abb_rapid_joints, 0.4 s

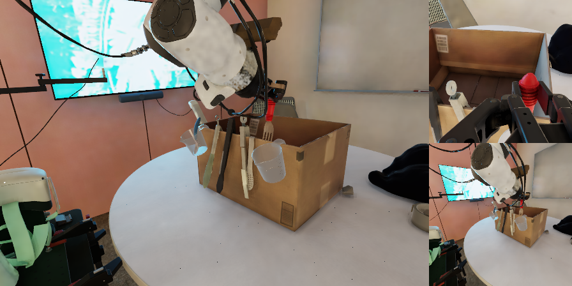R joints -15 1 -5 -126 99 142 61, 660 -143 397, 86 32 -39, 34 -94 -3, 26. Camera 233 -560 460, 50 81 -29, 84 -54 -5
MoveAbsJ [-15.3,1.0,-5.3,-125.8,98.7,141.8,61.4], vmax, fine, tool0;
g_MoveTo 25.6;

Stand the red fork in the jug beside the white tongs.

MoveAbsJ [-15.4,7.7,-5.4,-125.6,107.0,140.7,49.2], vmax, fine, tool0;
g_MoveTo 0.4;
